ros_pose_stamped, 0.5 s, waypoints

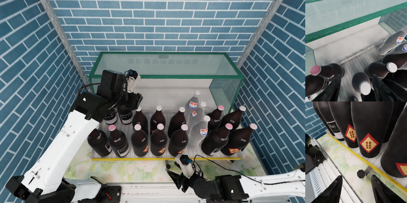R 88 -45 138, 55 69 -46, 70 -69 -20, 55. L 336 130 367, 69 -38 -61, -48 -88 1, 60. Camera -61 61 798, 65 -2 -76, -1 -100 1
right_pose: {position: {x: 0.0882, y: -0.0449, z: 0.1384}, orientation: {x: -0.808, y: -0.280, z: -0.438, w: 0.278}}
right_gripper: {position: 0.0554}
left_pose: {position: {x: 0.3358, y: 0.1303, z: 0.3671}, orientation: {x: 0.870, y: -0.219, z: 0.427, w: 0.113}}
left_gripper: {position: 0.0595}

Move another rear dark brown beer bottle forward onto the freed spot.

right_pose: {position: {x: 0.0882, y: -0.0449, z: 0.1391}, orientation: {x: -0.808, y: -0.282, z: -0.436, w: 0.278}}
left_pose: {position: {x: 0.3637, y: 0.1962, z: 0.3623}, orientation: {x: 0.889, y: -0.136, z: 0.432, w: 0.065}}
left_gripper: {position: 0.0600}
